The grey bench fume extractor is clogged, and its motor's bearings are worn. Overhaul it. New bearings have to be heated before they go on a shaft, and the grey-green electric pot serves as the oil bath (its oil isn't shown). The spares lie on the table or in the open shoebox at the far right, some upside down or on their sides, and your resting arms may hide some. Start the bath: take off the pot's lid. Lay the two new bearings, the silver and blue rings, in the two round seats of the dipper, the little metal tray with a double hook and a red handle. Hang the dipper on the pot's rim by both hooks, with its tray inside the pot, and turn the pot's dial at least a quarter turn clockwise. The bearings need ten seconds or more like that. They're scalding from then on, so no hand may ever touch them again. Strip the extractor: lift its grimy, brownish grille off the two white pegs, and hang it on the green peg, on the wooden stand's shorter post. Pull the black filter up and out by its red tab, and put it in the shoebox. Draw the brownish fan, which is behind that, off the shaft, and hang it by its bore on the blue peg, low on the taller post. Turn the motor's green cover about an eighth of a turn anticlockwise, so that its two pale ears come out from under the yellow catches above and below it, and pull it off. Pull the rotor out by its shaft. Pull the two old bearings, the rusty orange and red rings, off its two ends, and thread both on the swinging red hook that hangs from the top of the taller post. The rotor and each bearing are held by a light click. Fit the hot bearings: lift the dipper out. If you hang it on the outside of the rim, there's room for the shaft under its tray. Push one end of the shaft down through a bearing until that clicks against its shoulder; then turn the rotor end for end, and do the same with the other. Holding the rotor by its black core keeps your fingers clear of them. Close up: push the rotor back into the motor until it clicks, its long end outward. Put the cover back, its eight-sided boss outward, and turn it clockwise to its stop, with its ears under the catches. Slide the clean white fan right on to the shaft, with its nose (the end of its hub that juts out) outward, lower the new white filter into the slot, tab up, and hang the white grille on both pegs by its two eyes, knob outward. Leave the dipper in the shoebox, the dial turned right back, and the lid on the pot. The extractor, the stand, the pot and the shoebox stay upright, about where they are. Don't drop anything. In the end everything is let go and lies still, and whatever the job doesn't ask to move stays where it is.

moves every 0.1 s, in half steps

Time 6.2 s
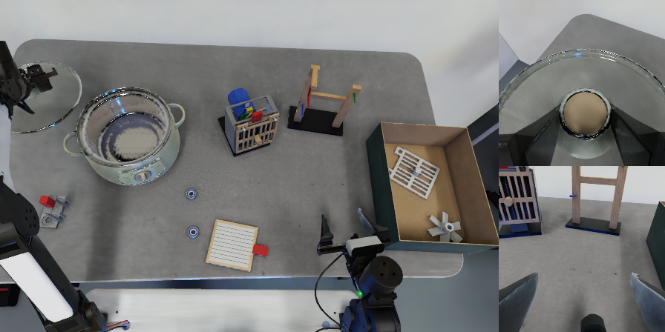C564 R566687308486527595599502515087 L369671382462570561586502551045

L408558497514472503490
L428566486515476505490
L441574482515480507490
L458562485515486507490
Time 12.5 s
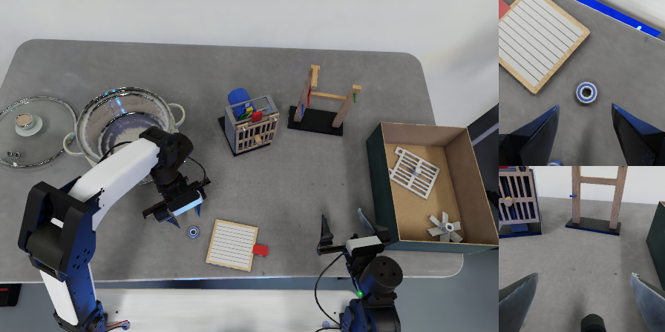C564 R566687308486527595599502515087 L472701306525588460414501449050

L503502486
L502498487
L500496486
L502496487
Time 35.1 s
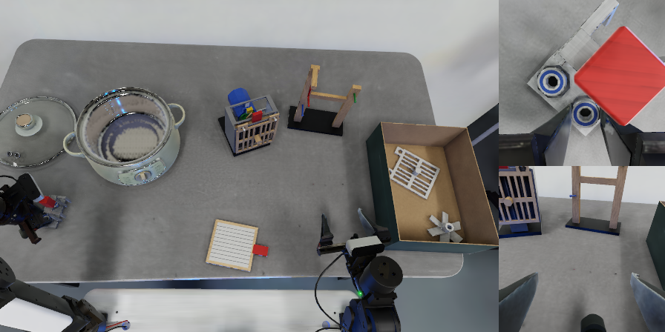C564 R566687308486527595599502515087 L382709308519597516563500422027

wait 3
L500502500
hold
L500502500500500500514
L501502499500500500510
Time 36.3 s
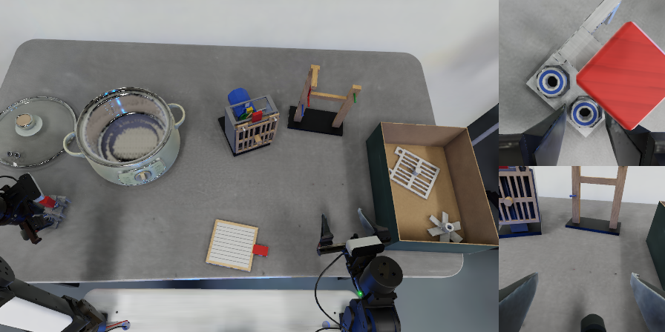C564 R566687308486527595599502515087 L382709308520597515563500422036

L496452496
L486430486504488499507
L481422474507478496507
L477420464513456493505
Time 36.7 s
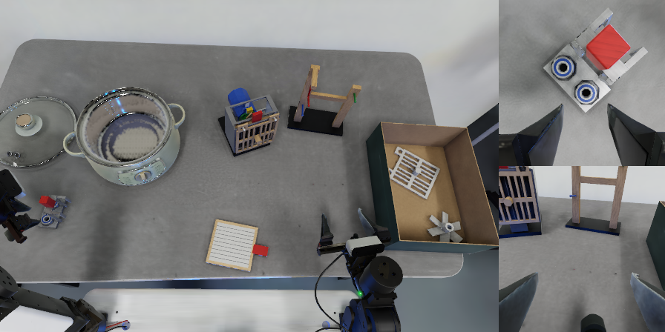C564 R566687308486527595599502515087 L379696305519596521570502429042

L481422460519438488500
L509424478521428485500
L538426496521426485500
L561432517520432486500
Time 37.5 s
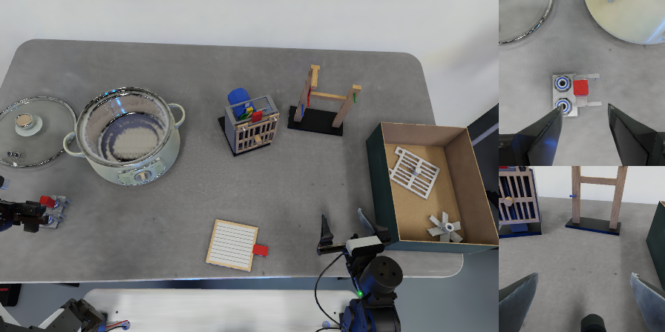C564 R566687308486527595599502515087 L392679306508587548599499487043

L495520518503492503500
L490510513501496504500
L490502507
L493498504
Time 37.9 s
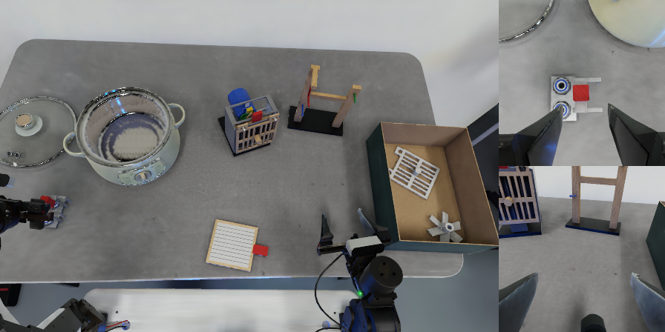C564 R566687308486527595599502515087 L392681307507587548599498489043

L493496504
L491496503
L491496503
L494496503
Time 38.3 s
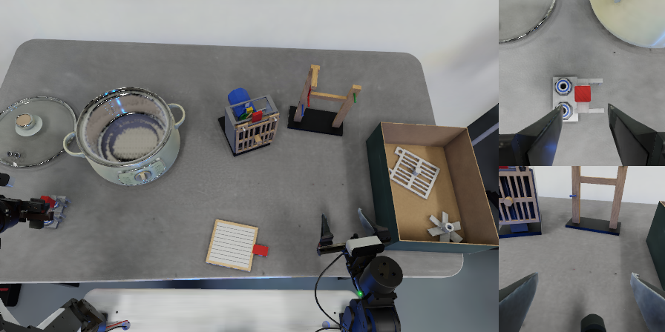C564 R566687308486527595599502515087 L391681308506587549599499490043

L496496501
hold
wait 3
L500514508501502501500
L500530520
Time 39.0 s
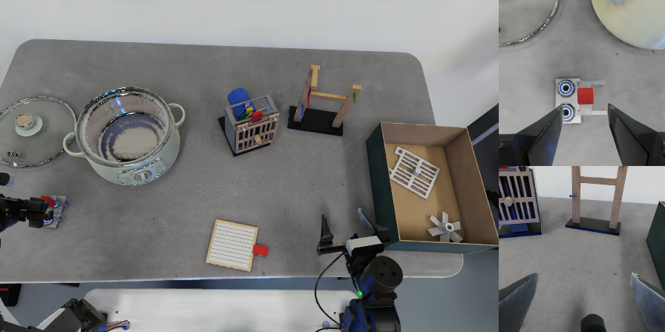C564 R566687308486527595599502515087 L391682309505587549599501489043

L501542524
L501542524
L501532518
L500522514
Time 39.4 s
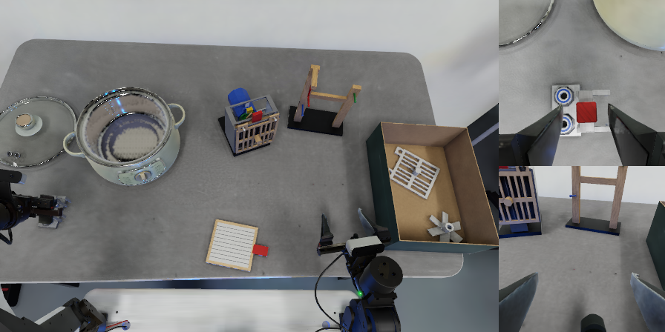C564 R566687308486527595599502515087 L391688313505587549599501489043

L501512507
L501508501
L501506499500500500460
L501504499500500500460
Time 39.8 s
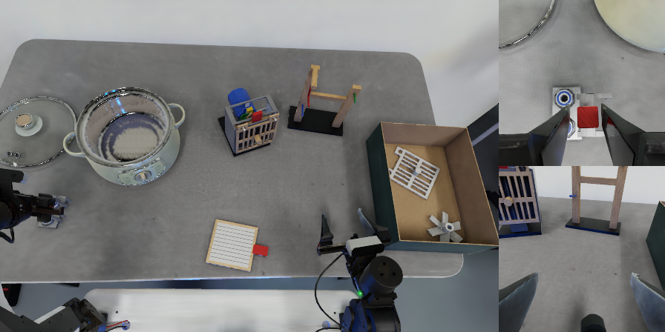C564 R566687308486527595599502515087 L391689313504587550599501489024

L501504499500500500470
L501504499499500499483
L503502500500502500483
L503502500500502500483
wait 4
L501478499
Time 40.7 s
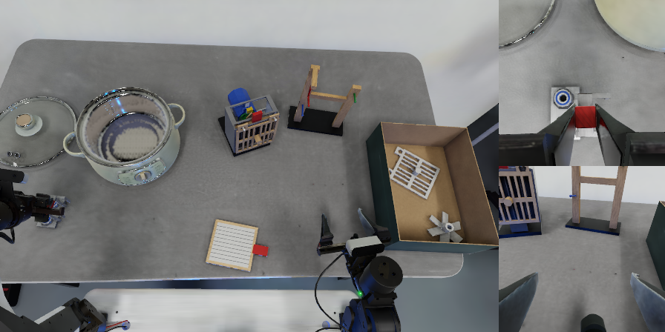C564 R566687308486527595599502515087 L391689313504587549599501489018

L501454499
L501422501
L500402503
L513384507
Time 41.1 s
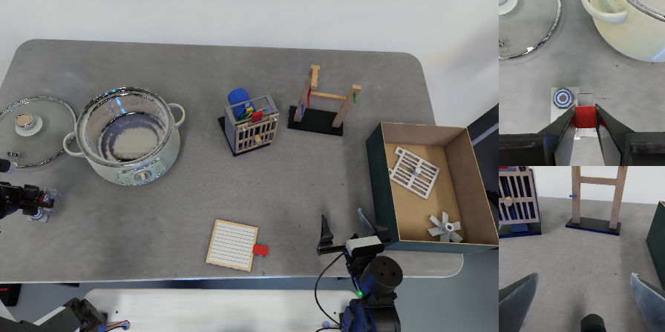C564 R566687308486527595599502515087 L391675314504587550599502488018

L528376512
L549382528499504499490
L563394536497504497490
L580416548497504497490
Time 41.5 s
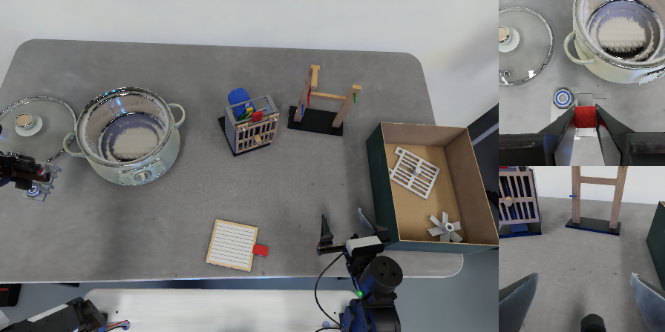C564 R566687308486527595599502515087 L402653321507586550598502483018

L587430555499504499490
L595450564499504499490
L595462569499502499490
L599476574500502500490
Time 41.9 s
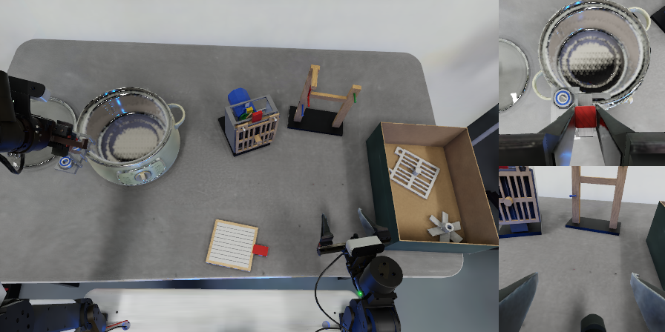C564 R566687308486527595599502515087 L421645334512587548597501475018

L598484575501504501490
L599496577503504500490
L598504578503504500490
L591518576503504500490
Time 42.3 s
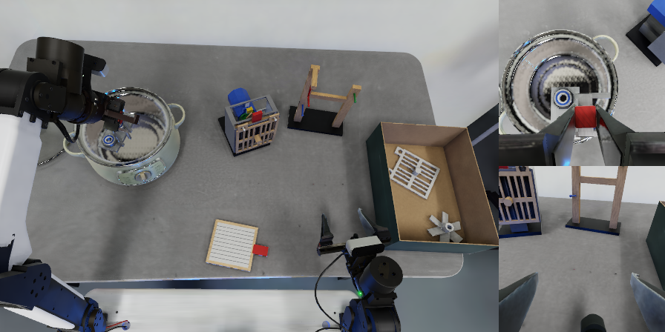C564 R566687308486527595599502515087 L442646347515588546595500469018

L582526574504502501490
L552544548
L525556526506498500490
L504552513506496500490
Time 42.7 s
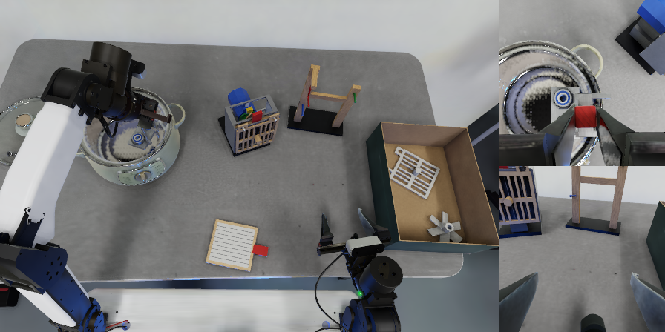C564 R566687308486527595599502515087 L452657354516589544594499467018

L503538511508496500490
L505524511508496500490
L503516511508496500490
L498504510507496502490
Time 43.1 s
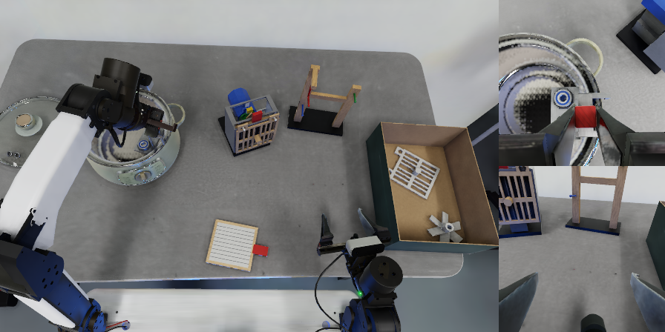C564 R566687308486527595599502515087 L453665354516588545594499467018

L496492510507498502490
L496488510507498502490
L494488508506496500490
L496490507
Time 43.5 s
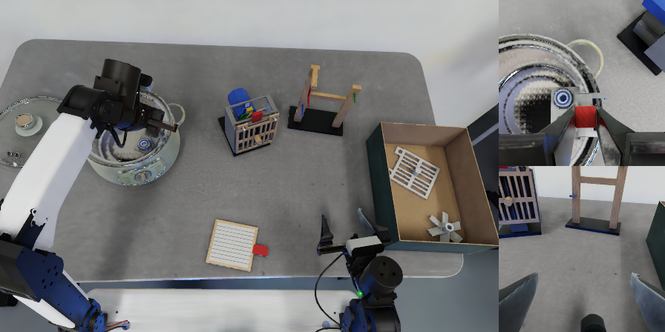C564 R566687308486527595599502515087 L453665354516588545594500467018

L496490507
L497490506
L497494503
L497494503
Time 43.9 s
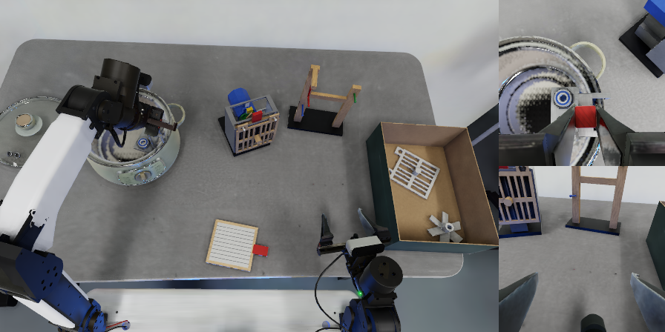C564 R566687308486527595599502515087 L453664354515587547595501468018

L499496501
hold
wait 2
L503508500
L509518497
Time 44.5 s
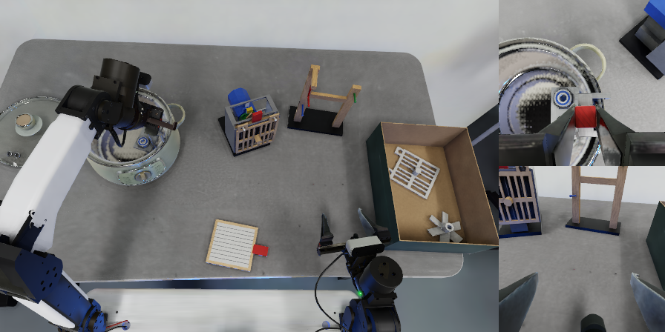C564 R566687308486527595599502515087 L453664355515587548595501469018

L509530497
L507532499
L503528500
L503516500
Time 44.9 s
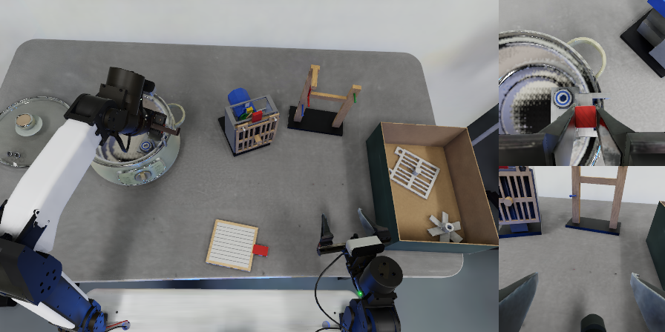C564 R566687308486527595599502515087 L454669355515587547595501469018

L501514499
L503514500
L501520499
L501518499
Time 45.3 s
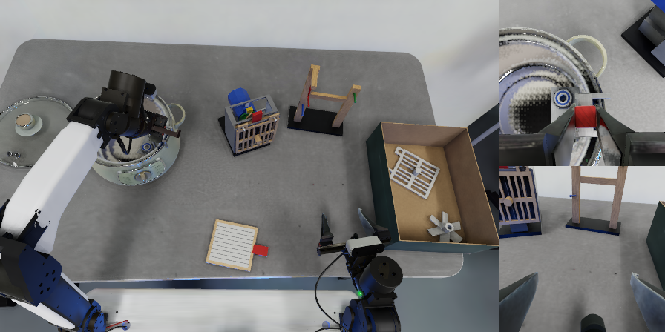C564 R566687308486527595599502515087 L454671355515587548595501469018

L501516499
L501514499
L501512499
L501508499
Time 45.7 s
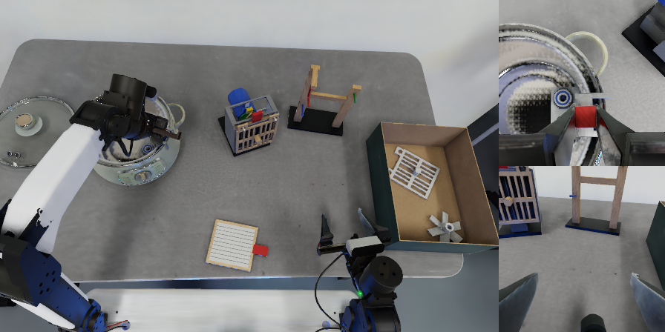C564 R566687308486527595599502515087 L454673355515587548595500469018

L501504499500500500520
L501504499499500501520
L501504499499500501516
L501508496
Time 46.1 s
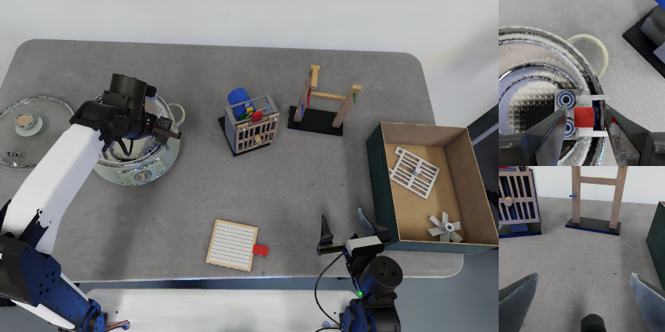C564 R566687308486527595599502515087 L454673355515586549595501469036

L501508496
L501506496
L501506496
L500504497
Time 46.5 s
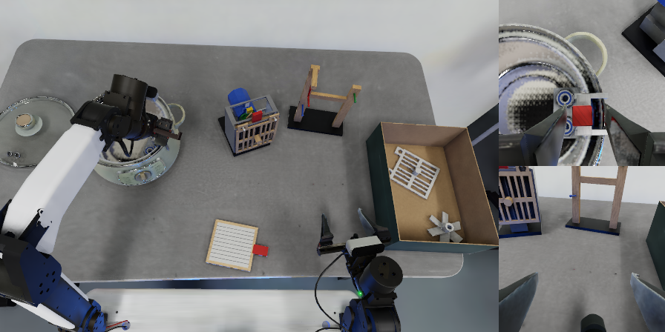C564 R566687308486527595599502515087 L454673355515587548595501469036

hold
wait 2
L496480487
L492458477
L489446457513490499493
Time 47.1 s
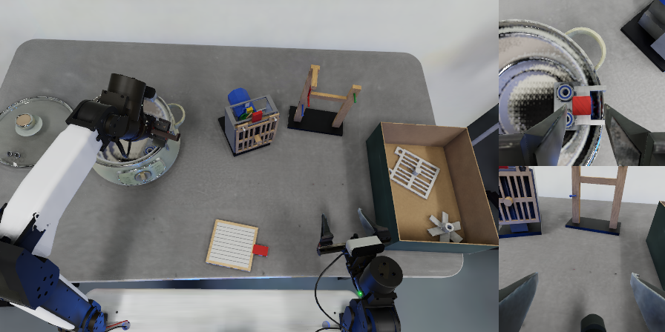C564 R566687308486527595599502515087 L453670351514587548595501470035

L490446443525482500494
L490480432542468501500
L493508429557460501500
L490528429565452498500
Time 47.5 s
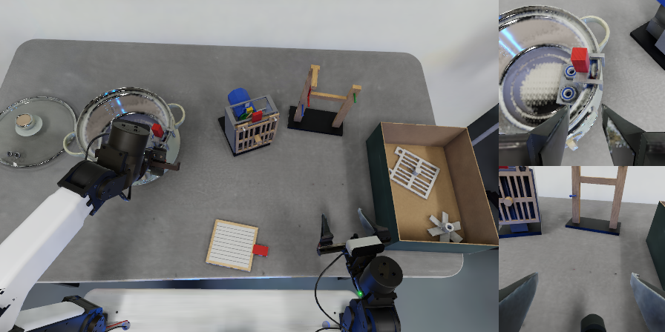C564 R566687308486527595599502515087 L452671335502573569599510488030

L488526433571450496500
L486538433571448496500
L486546430569446494500
L486546436565452493500
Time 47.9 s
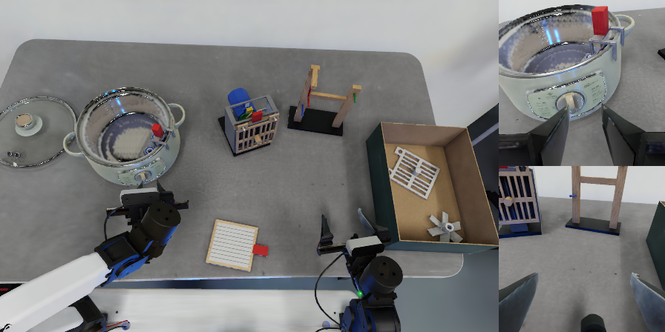C564 R566687308486527595599502515087 L451683321478541589598511519030

L485540442560458493500
L483522474543470489500
L480510502527480491500
L484500521514490492500
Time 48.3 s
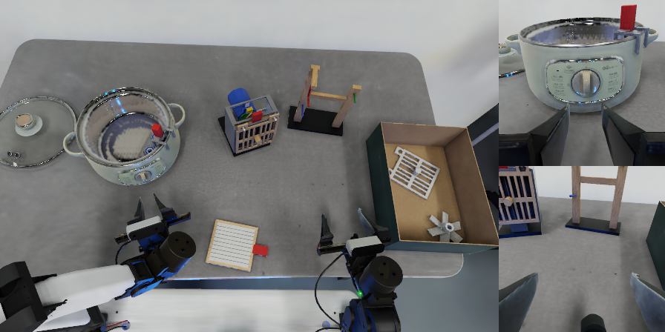C564 R566687308486527595599502515087 L448690317464521591593502536030

L487498527507496496500
L494496517
L498496507
hold
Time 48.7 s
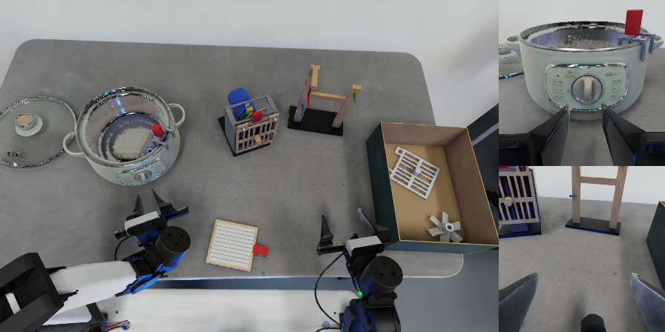C564 R566687308486527595599502515087 L447689320464520591593500537030

hold
hold
L500504508
L500510517
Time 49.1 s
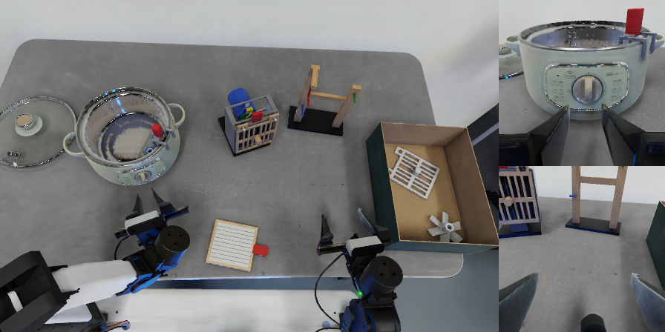C564 R566687308486527595599502515087 L447690321463520591593500537030

L497510525
L494504531
L491502534
L491502534
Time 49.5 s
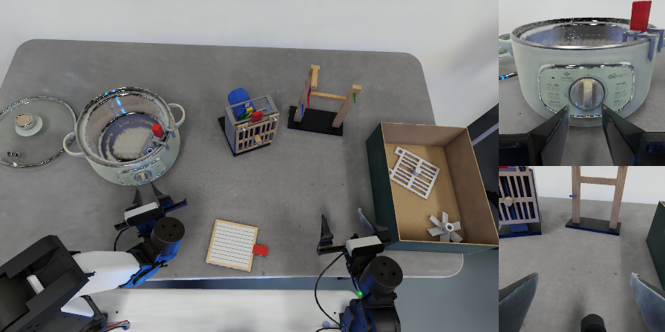C564 R566687308486527595599502515087 L445692326463520591593500538030

L494502528
L497500523
L498500516
L498498510
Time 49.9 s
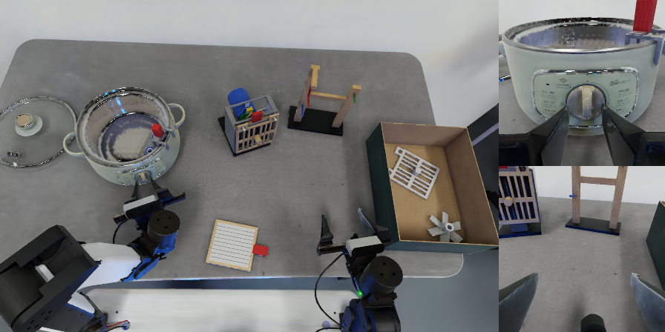C564 R566687308486527595599502515087 L444693330463520591593500537030

L500498503
hold
L501498501500500500469
L501498501500500500469
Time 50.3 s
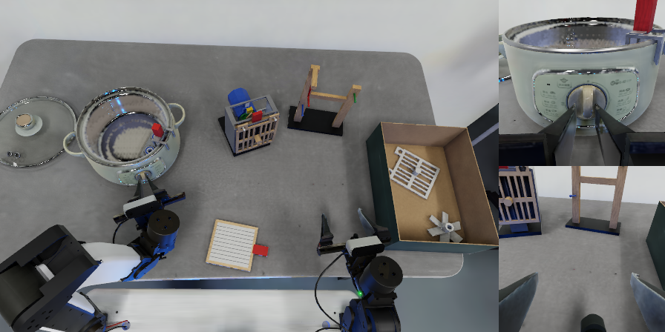C564 R566687308486527595599502515087 L444693330463520591593501537017

L500498503500502500482
L500498503500500500483
L500498503501500499483
hold
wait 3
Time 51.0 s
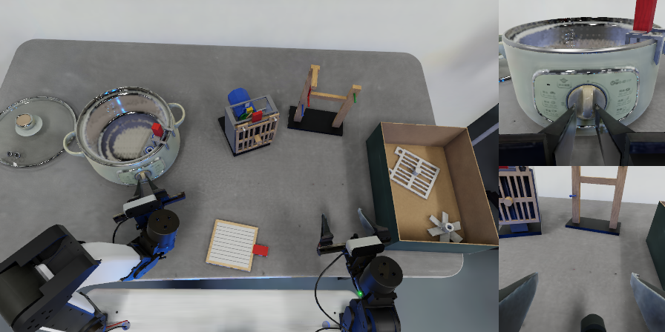C564 R566687308486527595599502515087 L444693330464520591593501537017

L501498501496502513490
L501498501490506527490
L501500501479512553490
L503500500472516574490
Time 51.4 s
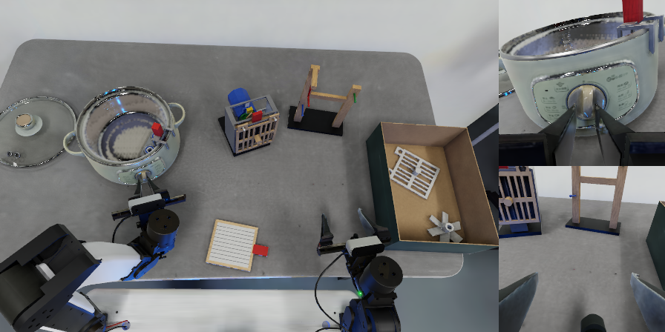C564 R566687308486527595599502515087 L444693330463520591592524532017

L503500500465518587490
L503500500463520591490
L504502499462520593490
L504502499462522593490
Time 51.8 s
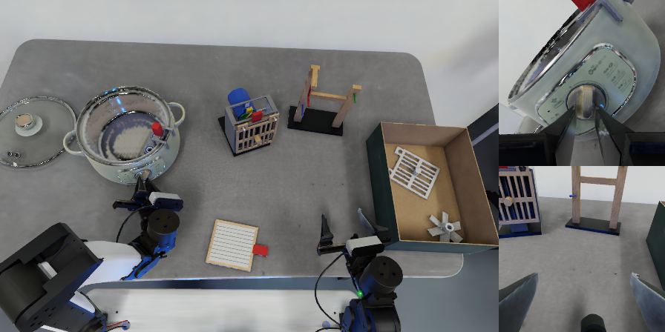C564 R566687308486527595599502515087 L443692330462519590567573513017

L504502499460522594490
L504504499460522594490
L506506500462520590490
L504506499462520587490
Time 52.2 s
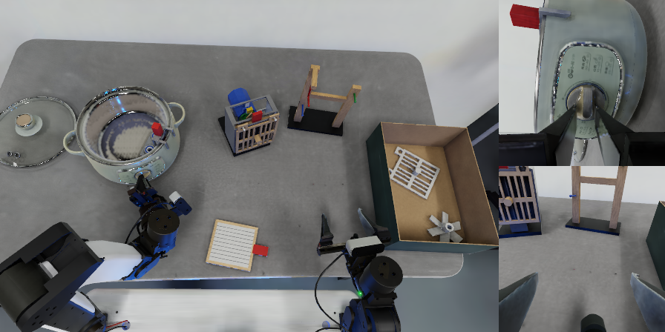C564 R566687308486527595599502515087 L443691330461518591518598489017

L506506497466518574490
L506508497471516565490
L504508499479512545490
L504508499485508531490
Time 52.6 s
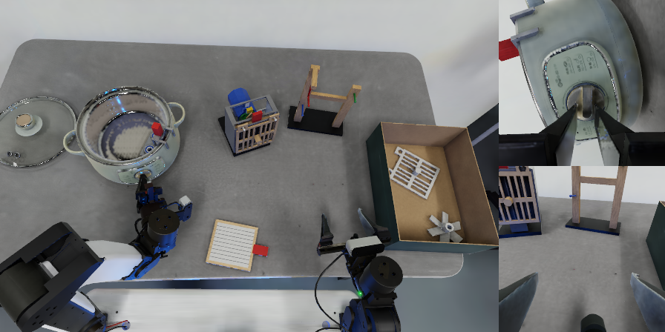C564 R566687308486527595599502515087 L443691330461517591483595475016

L504510499490506515490
L503510497493504507490
L503510497494504503514
L503510497494504503514
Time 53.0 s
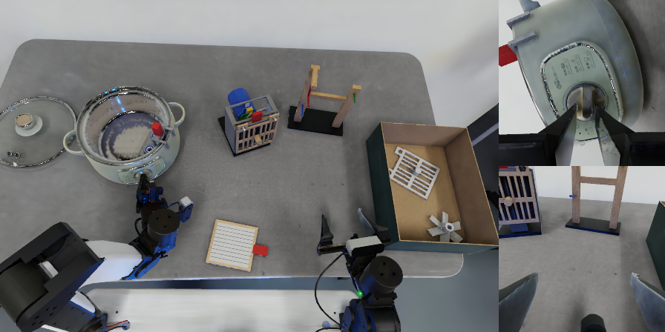C564 R566687308486527595599502515087 L443691330462518591479594473022

L503510497496504504512
L499506496
L500504497
hold
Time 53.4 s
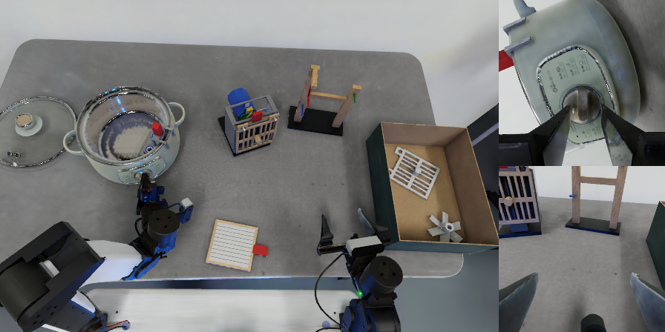C564 R566687308486527595599502515087 L443692330463518591477593472029

hold
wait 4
R478490518500496500460 L509494475
R454480536500492500460 L518490452
R427458562507490502462 L518492449
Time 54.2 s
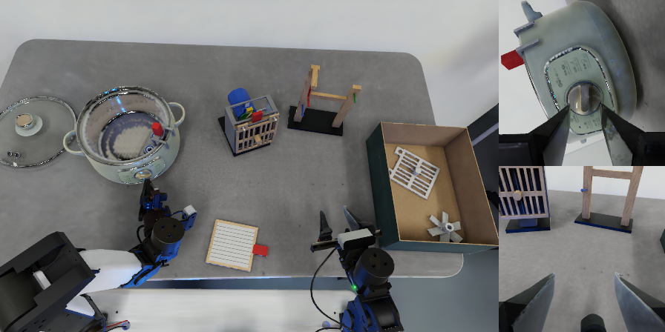C564 R559688311481531593598501520049 L446690325464518592476593473029

R412442579513490502482 L511496459
R402444589514488503493 L503498477
R398452590513488504500 L499500490
R395472587510486504500
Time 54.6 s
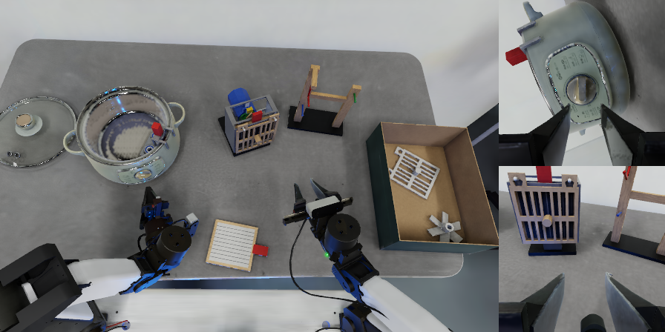C564 R540682327472529591596499529037 L447690321463518591476593472029

R395488587508486503500
R407500576506486503500
R418506565506488503500
R445508550504492501500
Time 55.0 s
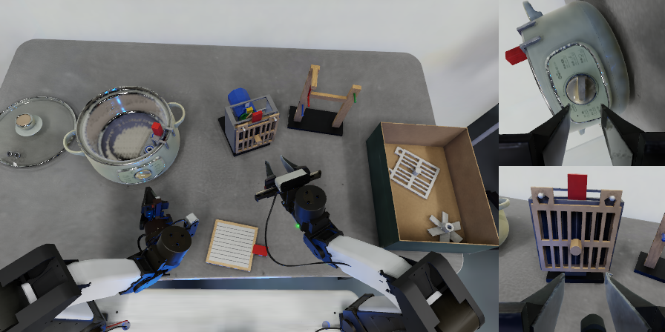C564 R524683341465526590593500536037 L447690320463518591476593472029

R463508539503494500500
R478506532
R483508528
R491508517
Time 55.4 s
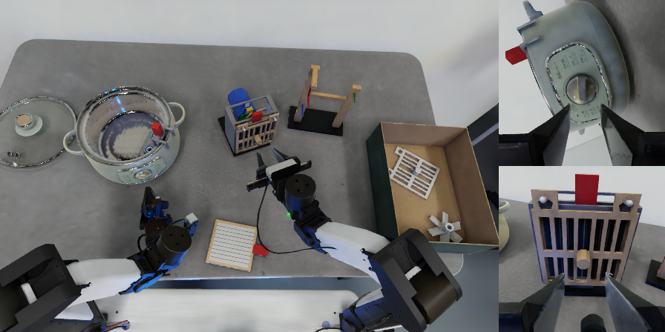C564 R520684347464526590593500537037 L447690320463518591477593472029

R494506506
R497504500
R497504500
R497504500
R497504500
hold
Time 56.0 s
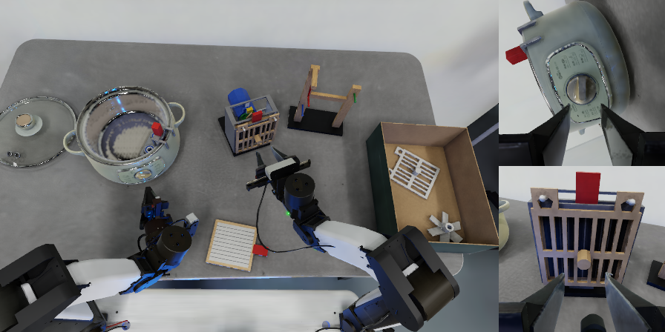C564 R519684348463526589593500538037 L447690320463518591477593472029

hold
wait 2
R494502517
R488502534
R484506541
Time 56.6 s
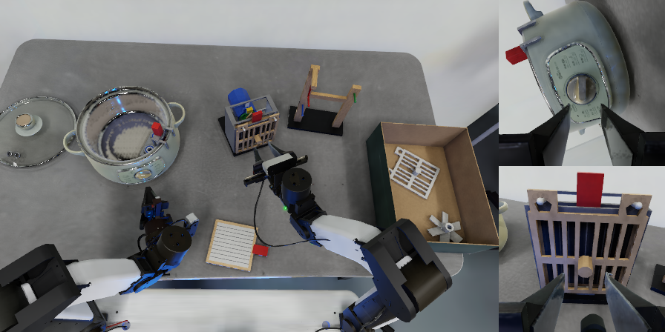C564 R518684352463525589592500538037 L447690320463518591477593472029

R485512539
R488512528
R493508521
R496502510
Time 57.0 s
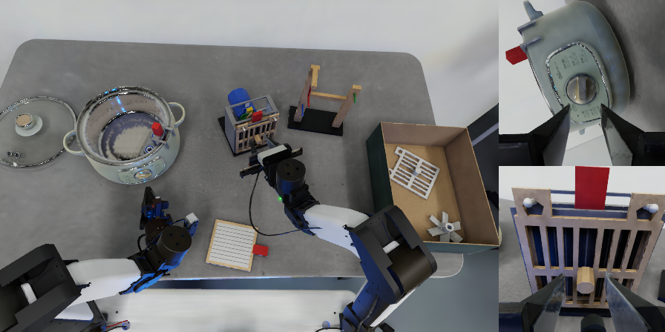C564 R516686357463526589592500538037 L447690320463518591477593472029

R500504503
R500502500499502499463
R500502500499502499463
R500504500499502499478
